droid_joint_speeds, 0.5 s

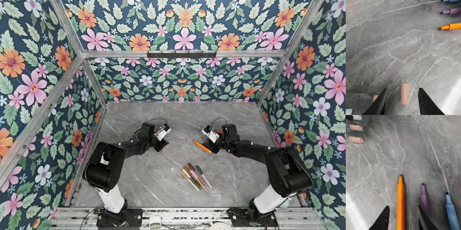R joints 16 95 44 3 -24 -25, 366 -132 70, 47 55 -69, 77 -64 1, 42. L joints -18 100 49 4 21 22, 382 113 63, 47 -53 -70, -76 -65 -2, 41. Camera -113 57 903, 64 1 -77, 0 -100 -1

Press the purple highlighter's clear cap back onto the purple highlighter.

[-0.30, 0.11, 0.15, -0.18, -0.22, -0.21, 0.55, 0.29, 0.08, 0.12, -0.18, 0.24, 0.20, 0.54]
